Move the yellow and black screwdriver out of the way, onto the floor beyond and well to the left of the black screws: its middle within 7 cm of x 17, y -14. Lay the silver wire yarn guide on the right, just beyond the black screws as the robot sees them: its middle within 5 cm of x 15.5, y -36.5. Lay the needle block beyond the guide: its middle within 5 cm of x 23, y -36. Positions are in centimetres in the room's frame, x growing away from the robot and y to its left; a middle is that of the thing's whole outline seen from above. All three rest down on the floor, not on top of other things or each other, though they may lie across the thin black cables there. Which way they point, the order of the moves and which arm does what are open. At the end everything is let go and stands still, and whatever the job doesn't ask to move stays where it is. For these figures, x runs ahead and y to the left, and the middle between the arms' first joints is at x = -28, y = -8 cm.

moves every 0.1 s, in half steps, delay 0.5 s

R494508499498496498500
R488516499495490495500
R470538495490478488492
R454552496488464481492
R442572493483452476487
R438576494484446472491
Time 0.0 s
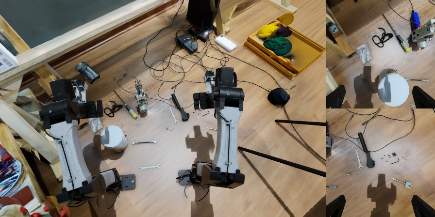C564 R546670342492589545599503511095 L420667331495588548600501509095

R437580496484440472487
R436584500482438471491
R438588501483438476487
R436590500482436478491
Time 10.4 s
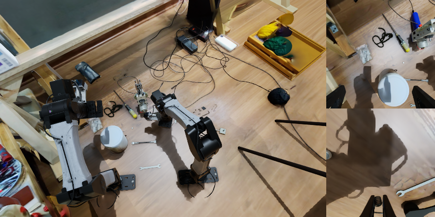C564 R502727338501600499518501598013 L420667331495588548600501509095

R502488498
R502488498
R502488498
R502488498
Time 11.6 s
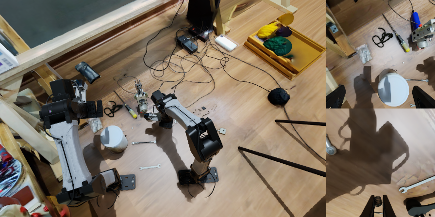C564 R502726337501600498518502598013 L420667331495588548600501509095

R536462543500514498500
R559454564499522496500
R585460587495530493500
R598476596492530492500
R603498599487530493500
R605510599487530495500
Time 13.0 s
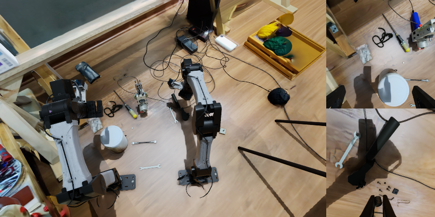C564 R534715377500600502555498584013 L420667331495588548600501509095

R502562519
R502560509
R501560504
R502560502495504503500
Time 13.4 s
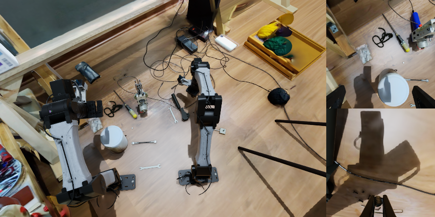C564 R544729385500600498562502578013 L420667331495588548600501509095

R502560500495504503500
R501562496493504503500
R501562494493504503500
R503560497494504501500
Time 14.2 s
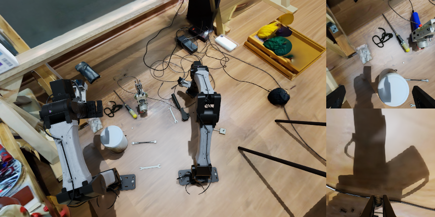C564 R544736388500600501562499578013 L420667331495588548600501509095

R502542492493504503500
R502542492493504503500
R502526492494504501500 L503510507498498498500
R502512492494504501500 L508520512495496495500
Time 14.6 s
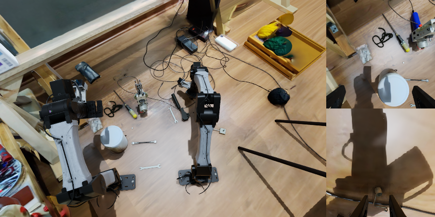C564 R544737388500600502562499578031 L420667331495588548600501509095

R504478491492504500500 L518550531488488489489
R504442491494504501500 L528574549484482482489
R516436475494500501500 L535598565479474477485
R530450447491496502500 L536608576479466475491
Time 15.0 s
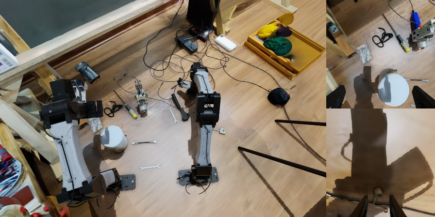C564 R544737388500600502563499578032 L420667331495588548600501509095

R556470404489488502506 L539610581479460475486
R578478382494480501506 L541612583481458475491
R587478376498472502510 L541610585483456476486
R588474389504466501507 L543612583483456476490
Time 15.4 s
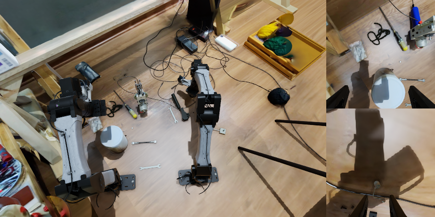C564 R544730389500600503563498578032 L425678336500592538599495514081

R587480394506460499510 L545612584483456474489
R584488390506456501507 L548612580483456474494
R585490386504456501510 L546598572485462474500
R585488386504456501506 L543578565489466477500
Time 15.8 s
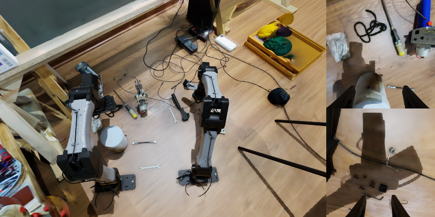C564 R554724370499600496559504581040 L431697347505597524594487532064

R574490400502458500509 L533546553496474481500
R561494411500460500507 L526524541501480486500
R536524438498468502500 L519508525502488490500
R521552453495474503500 L515500516502492492500
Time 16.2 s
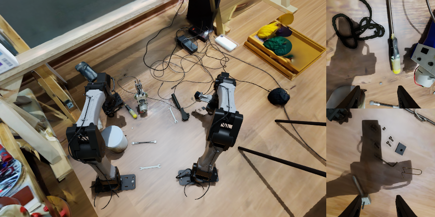C564 R569719351499600498546502589052 L437717358511599513584484552053

R508562475497482503500 L512500509499496494500
R504558491500488502500 L511500507
R506538501 L511500505
R503526503 L509500504
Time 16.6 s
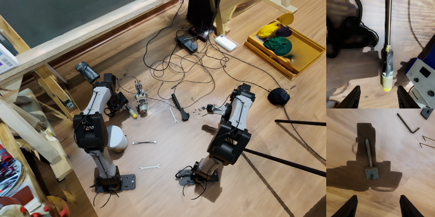C564 R581716336501600500533499594061 L439724364516598513577480561053

R502520500 L510502502
R498520498 L510502502
R497520495 L510502500
R497520493 L510502500
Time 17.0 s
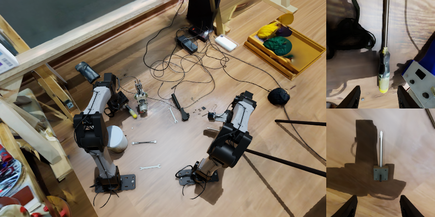C564 R582723333500600499526501597061 L440724365517598514575478562053

R497520493 L510502500
R497520493 L510502502
R495520493 L510502500
R495520493 L508502500
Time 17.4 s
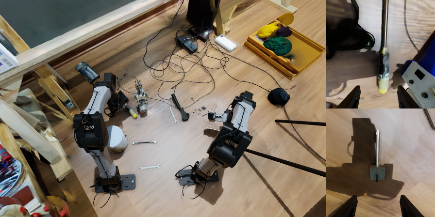C564 R582723334501600500525499597061 L440724365517598514575478562053

R497518493 L508502500
R497516495 L506502499
R497516495 L506502499
R497516495 L507502497
R497516493 L506502499
R497516493 L507502497
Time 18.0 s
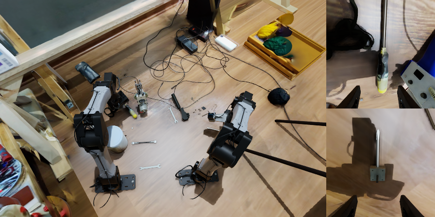C564 R582723334501600500525500597061 L440724365517597514575478562053

R497514495 L507502497
R497512497 L507502497
R497512497 L506502499
R497512497 L507502497
R497512495 L506502499
R497512495 L504500499
R497510497 L504500499
R498508498 L505500497
R498508498 L505502497
R498508498 L505502497
R500518498 L514510503
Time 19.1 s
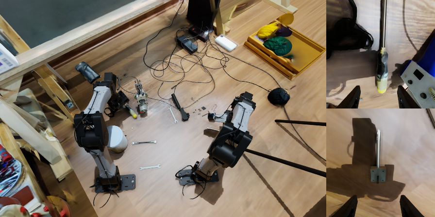C564 R582724334500600500525500597061 L441724366518597514575478562053

R501528496498496502500 L521520509
R503550497498494502500 L527540516
R505564497500492500500 L526554520
R506562501500494500500 L517552516
R507552506 L508548508
R510534512505498497500 L502538500
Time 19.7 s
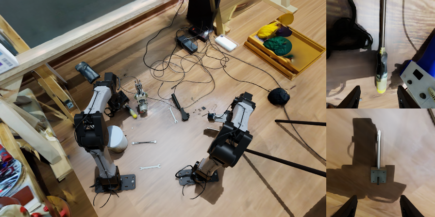C564 R582726333499600499524501597061 L442725366518598513575478562053

R506526510505498497500 L500532500
R505522505 L500530498
R503522503 L501532496
R502522502 L501532494
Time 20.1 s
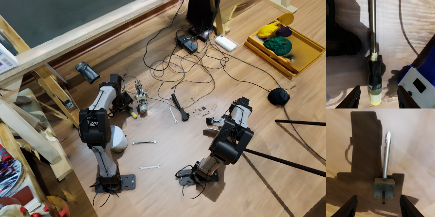C564 R581735332498600497522504598061 L445732368518597513575478562053

R502520500 L502534492
R502520500 L502532492
R500520500 L502532492
R500520500 L501532494
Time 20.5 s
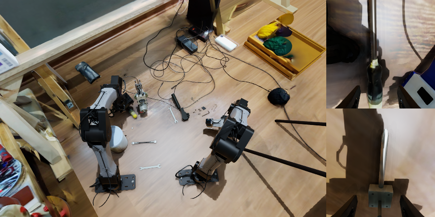C564 R582739333499600498521502598061 L445735369518597515575477562053

R500524500 L501530494
R500524498500500500460 L502526492496498501460
R499524496498500502460 L502526492496500501460
R498524498500500502460 L500524490496500501467
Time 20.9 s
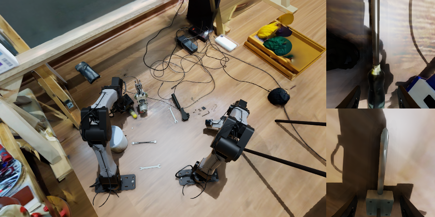C564 R582741333499600499521501598061 L445738369518597514575477562053

R498518498500500502469 L500520490496500501478
R498518498500500502469 L500520490496500501478
R497518495498500502469 L500520490496500501478
R497508495 L500510490
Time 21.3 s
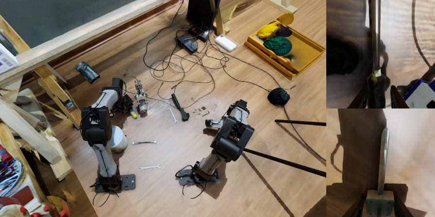C564 R582741333500600499521501598032 L445739369518597515575477562024

R497498495 L500498490
R498468498 L500466490
R498438498 L500432490
R500416498 L501406494
R500402500 L500390500
R497418493 L501400496
R492440488 L500416490
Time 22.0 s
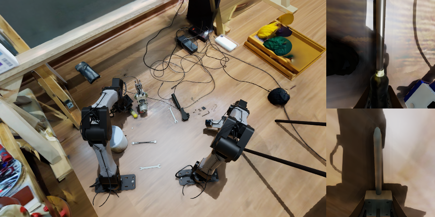C564 R582741333499600499521501598032 L445739369518597515575477562024

R491464486 L499440485
R492476488 L501454488
R497478493 L500460492
R498478498 L500460498506500501490
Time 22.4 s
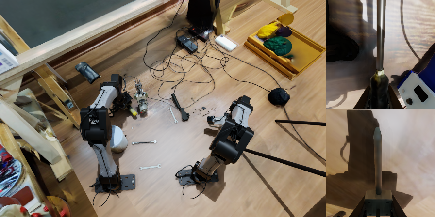C564 R584729335500600500521500598032 L445730370518598512575478563024

R500478500 L500460502508500502490
R502478500 L500460502508500502490
R502478500 L499460504508500500490
R502478502 L499460504508500500490
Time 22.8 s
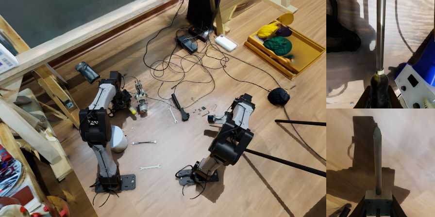C564 R582728333498600497521503598032 L445727368518598510575480563024

R502478502 L499460504508500500490
R502478502 L499460504510500500490
R502478502 L499460504510500500490
R502478502 L499460504508500502490
R502482500 L500460502508500502490
R500488500 L499460504508500502490
R500496498 L499460504508500500490
L499460504508500500490
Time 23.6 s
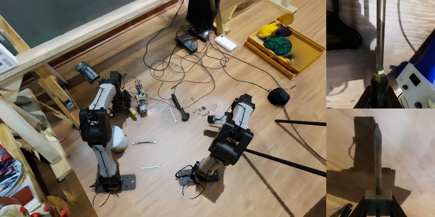C564 R582727333498600497521503598032 L445727368518598509575480563024

L499460506510500500490
L499460506510500500490
L499460504510500500490
L500460502508500502490
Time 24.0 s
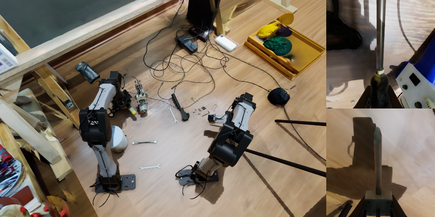C564 R582725333499600499521502598032 L445727368518598509575480563024

L500460502508500502490
L500460502508500502490
L499460504508500500490
L499460504508500500490
L499464504508500500490
L499470504506500501490
L498472502506500501490
L500474502506500501490
L500474502506500501490
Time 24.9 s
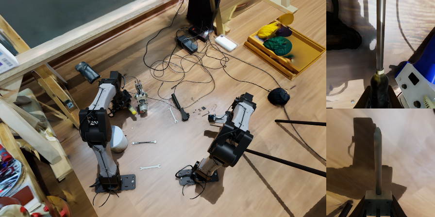C564 R582725333499600499521502598032 L445726368518598511575479563024

L500474502
R495500513500502500490 L504468491506500499490
R490500526502504500490 L509462479508500500490
R475502564502508500490 L525448444510502502490
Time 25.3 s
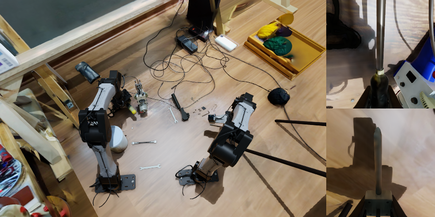C564 R582725333499600499521502598032 L445725368518598511575479563024

R461510594502512502490 L539440417510504502490
R445516625502518502490 L558438394513506505490
R441516636503524503490 L566440386515506507490
R440514642505528503490 L574454381514506511490
R437516644505530503490 L575466384513504513490
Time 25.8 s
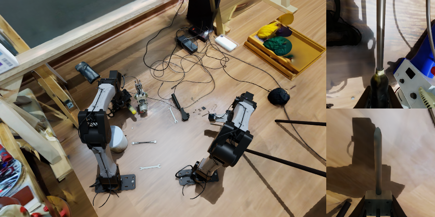C564 R583723336500600501522499598032 L447723365518598512575478562024

R438518640503532505490 L578480390515502518490
R436522639503532505490 L579490393514502520490
R438522632501530504490 L583498402513502523490
R438522623501528504490 L584504408513502525490
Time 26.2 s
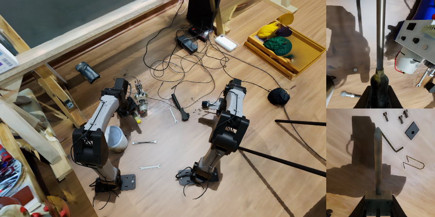C564 R575724359501600504526496597032 L459713345517597516580477555024

R445536598499524504490 L579516431508506526490
R455552574495520503490 L570526452506508528490
R470566534491514504490 L556536504500512527490
R480570514489510502490 L551534546499518522490
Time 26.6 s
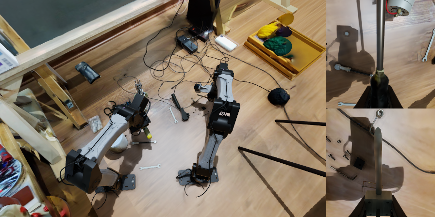C564 R566724384501600510537491593032 L477711325512597521588480544024

R488560499491506502490 L536532594495524515490
R489552502496504501490 L525534626489530512490
R489550504 L510534650484530507490
R488550506 L503534650478532505490
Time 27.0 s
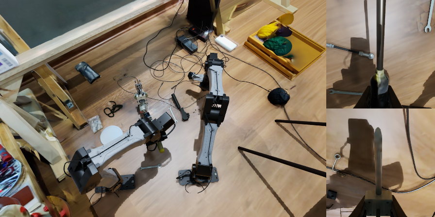C564 R560728400501599513544488589032 L492715313502598520594491533024

R490546510 L496538638477532503490
R490546510 L491542625473530502490
R490544510 L485550593474526505490
R490542510 L482554570474522505490
